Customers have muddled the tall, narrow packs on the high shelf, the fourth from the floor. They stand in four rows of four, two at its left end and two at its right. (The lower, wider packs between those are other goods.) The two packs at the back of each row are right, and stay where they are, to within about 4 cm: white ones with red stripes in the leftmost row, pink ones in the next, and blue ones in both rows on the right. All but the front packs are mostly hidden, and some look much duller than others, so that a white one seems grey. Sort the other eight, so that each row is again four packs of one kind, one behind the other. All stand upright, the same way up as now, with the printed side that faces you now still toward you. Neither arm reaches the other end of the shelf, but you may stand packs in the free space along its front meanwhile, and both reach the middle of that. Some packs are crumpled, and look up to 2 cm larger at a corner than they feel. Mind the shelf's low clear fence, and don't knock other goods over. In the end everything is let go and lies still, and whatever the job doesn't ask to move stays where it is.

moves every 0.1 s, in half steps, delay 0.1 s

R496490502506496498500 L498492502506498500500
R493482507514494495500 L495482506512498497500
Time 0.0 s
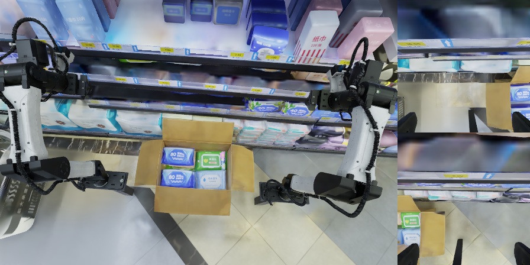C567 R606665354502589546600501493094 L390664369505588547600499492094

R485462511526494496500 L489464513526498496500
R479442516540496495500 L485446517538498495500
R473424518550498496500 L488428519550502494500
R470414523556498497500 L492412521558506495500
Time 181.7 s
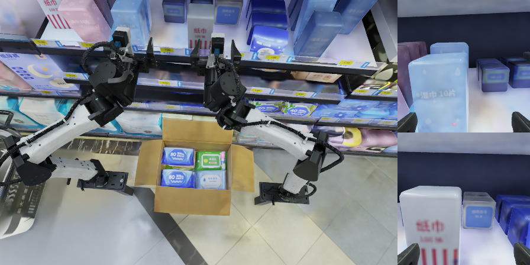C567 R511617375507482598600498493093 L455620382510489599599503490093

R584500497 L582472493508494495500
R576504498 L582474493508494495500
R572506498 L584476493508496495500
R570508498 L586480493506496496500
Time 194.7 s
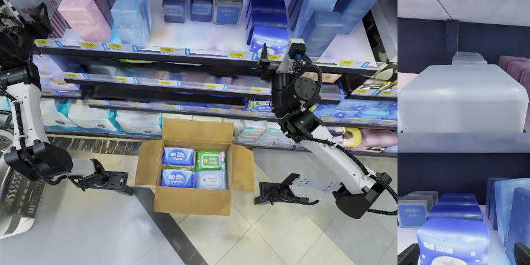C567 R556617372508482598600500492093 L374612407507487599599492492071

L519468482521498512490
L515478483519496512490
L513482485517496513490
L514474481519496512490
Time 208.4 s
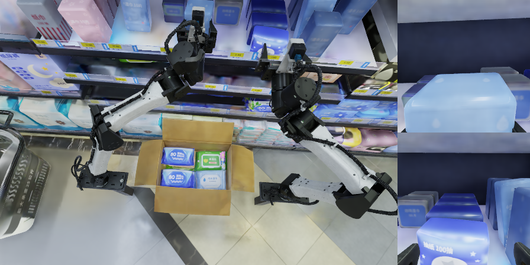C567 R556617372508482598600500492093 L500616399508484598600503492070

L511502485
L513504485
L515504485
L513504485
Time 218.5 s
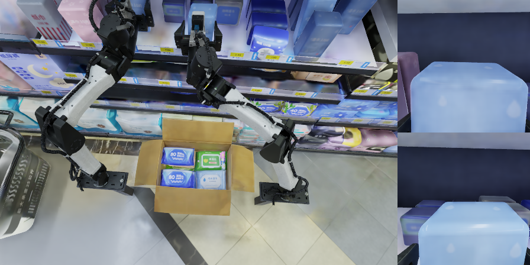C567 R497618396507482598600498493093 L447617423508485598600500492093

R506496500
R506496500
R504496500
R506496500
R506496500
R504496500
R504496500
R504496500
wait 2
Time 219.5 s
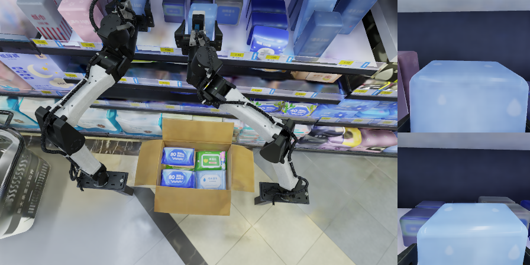C567 R497618396507482598600498492093 L447618423508485599600500492093

hold
R502498498500502502493 L500500500500500500493
R502498498500502502493 L500500500500500500493
R502498496500500502486 L500498498500500500486
R500498496500500500486 L500498498500500500486
R508484495502500500486 L502498498500500500486
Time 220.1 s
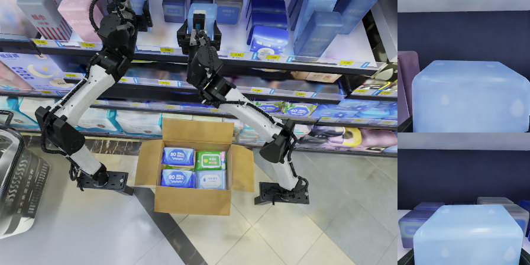C567 R497617396508482598600499492080 L447618423508485599600500492083

R517468493504500498486 L500498496500500500486
R527440486510498499486 L500492496500500500486
R538414479514498499486 L502488494502500500486
R544394472518498499486 L501484492502500500493
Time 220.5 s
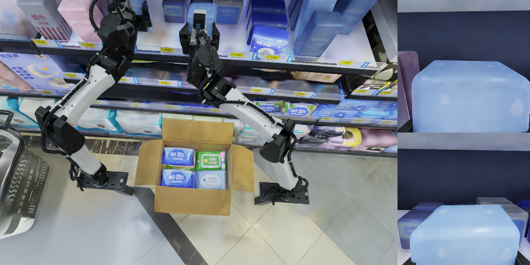C567 R498617396509482598600498491071 L447618423508485599600500492078

R551372464522496502486 L503470490504500500493
R553360456524494502493 L503458486508498499493
R543380458520492500493 L501456486508498499490
R544400452518492501493 L514442479516498497490
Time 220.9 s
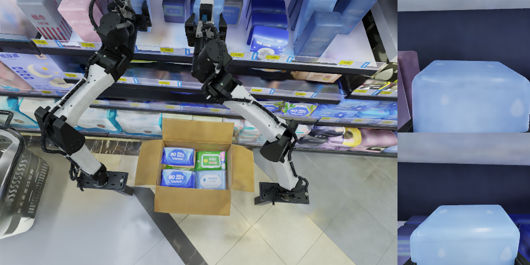C567 R503607395512476596599499488070 L447617423509487599600501492078

R544420446514490499490 L529426467522498496490
R549430436514490499490 L554422453524498496490
R560422421516490505490 L566420442524498494490
R556412425519490510490 L542424450523496490490
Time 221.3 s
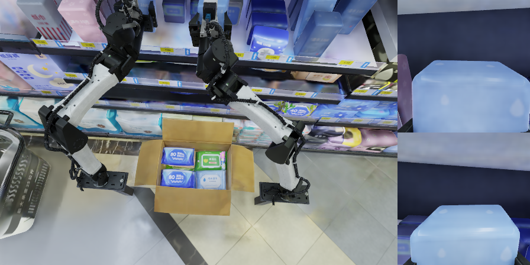C567 R506607393511477597599493487070 L455616421511487599599504490078

R560408419521490514490 L536430451521492488490
R561416415521490514490 L536432453521490488490
R554430419517490511490 L528432456521490486490
R555434409517490511490 L542432448521492484490
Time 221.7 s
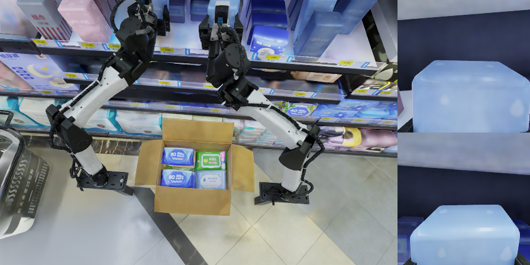C567 R513604387511476596599493487070 L466615416512487598599507489078

R558436401517490513490 L548432446521492484490
R558444405515490511490 L538430451523492482490
R573442408515492513490 L542434448521492482490
R587446411515494515490 L542438446519492482490
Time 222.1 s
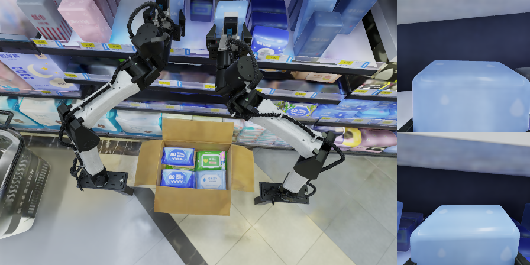C567 R517604380509475597599492489070 L477615411513485598599508488078

R582452419515496513490 L532436451519492482490
R591452430515496513490 L532446453515492483490
R598452444513494513490 L527456460511492483490
R607460453513494511490 L527462464509492483490
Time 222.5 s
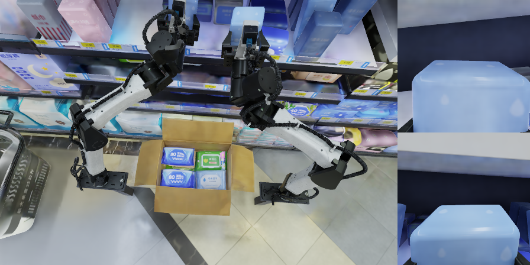C567 R528603371510474596599494488070 L488614405512483598599508489078

R611462459513492509490 L529472465505494484490
R608468465511490507490 L529478467503494486490
R596474466510486505490 L528484470501494488490
R560478471508482503490 L514482477501496490490
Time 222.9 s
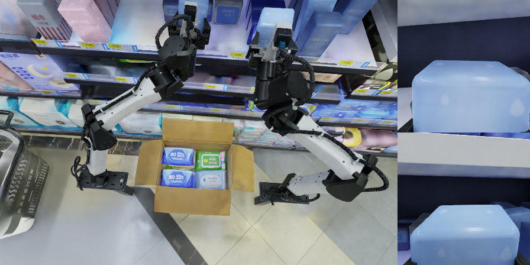C567 R546600369515472595599498484070 L496615402510484598599506491078

R554486474506480502490 L512488479501496490490
R556490473506480500490 L512490479501496490490
R570494474506482498490 L516492479501496488490
R554488470506484502490 L514488479501498490490
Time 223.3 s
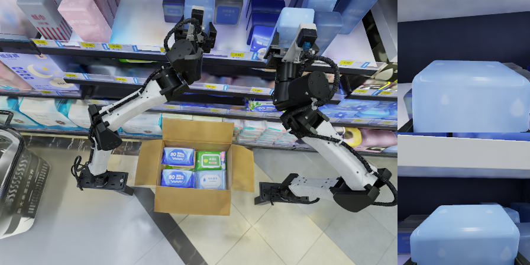C567 R558600368515472595599498484070 L499617401509486599599506492078

R553482466508482503490 L512492481501500490490
R558484467508480503490 L511496483501500492490
R572492470508482501490 L511502485501498492490
R554490470508482503490 L511502485502498494490
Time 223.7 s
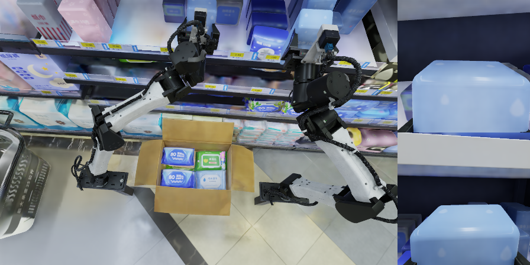C567 R570600368516473595599498483070 L501617399508486599600505492077

R545486464508478503490 L511502487503500494490
R545484466508478503490 L511502489503500494490
R562488467508480503490 L509502491
R543486466508482503490 L509502491
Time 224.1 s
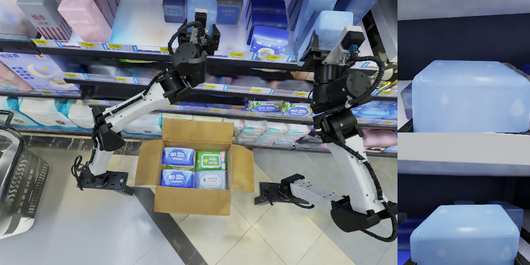C567 R583601367517474595598498482070 L501617398508486599600504493077

R533484463510478503490 L507502491
R535482463512476503490 L507500493
R553480464512478503490 L506500496
R535478461514480503490
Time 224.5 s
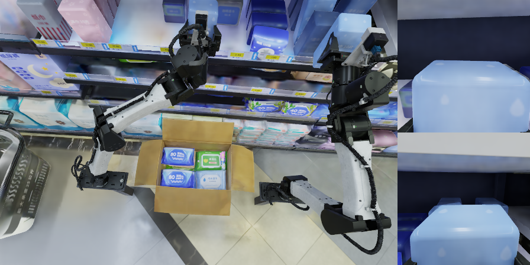C567 R594603367516475596598499483070 L502618398508485599600502492077

R521472462514476501490
R519470462516474499490
R531468461516478499490
R535468483516482499490
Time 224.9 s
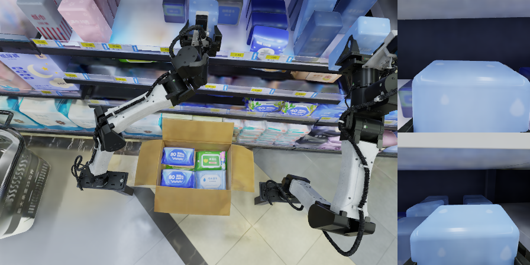C567 R607604366516477596599501483070 L503618397508484598600501492077

R521468512516478497490
R501464516518478495490
R496454524519482492490
R488432525527486488490
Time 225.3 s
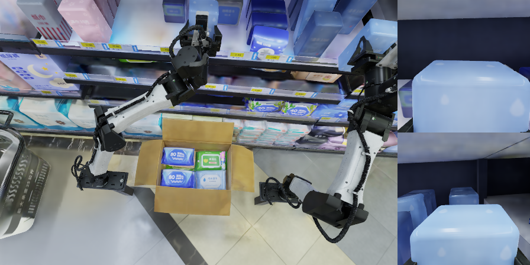C567 R620609371516482597599505485070 L503618397507484598600501493077

R495432539525488488490
R490432523525490490490
R488442523525492490490
R486452527523492490490
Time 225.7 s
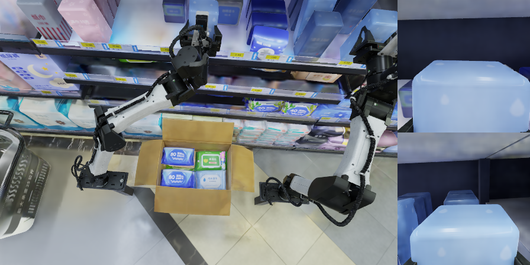C567 R624609381514480597599505487070 L503618397507484598600501493077

R494462545521494490490
R486458531519494490490
R480454528519494490490
R478440522521494488490
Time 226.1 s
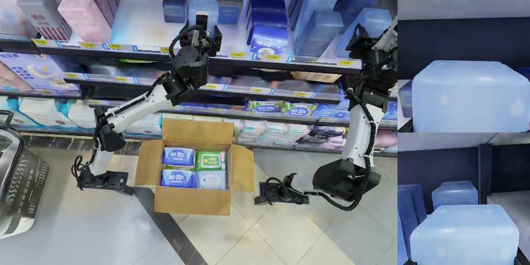C567 R628616392513485598599507488070 L503618397507484598600501493077

R478442528519496486490
R482446520519498488490
R481458512515498489490
R481466508513500489490
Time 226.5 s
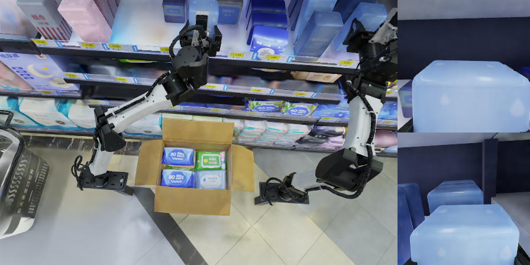C567 R628617399511485598599506490070 L503618397507484598600501493077

R483474509509500491490
R483480509507500491490
R483484507505500494490
R484490503505500494490
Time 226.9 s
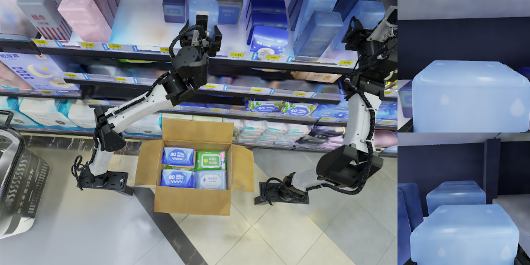C567 R628617402510484598599504490070 L503618397507484598600501493077

R484494501504500496490
R484500501
R484506501
R486510501
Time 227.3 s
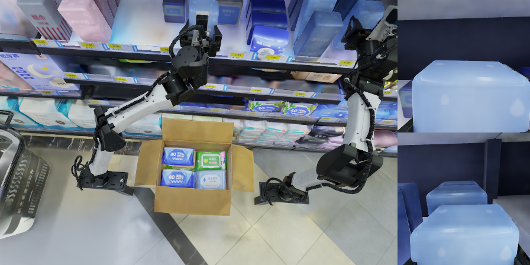C567 R627617402510484598599503490070 L503618397508484598600501493077

R486510501
R486508501
R486508501
R486508501
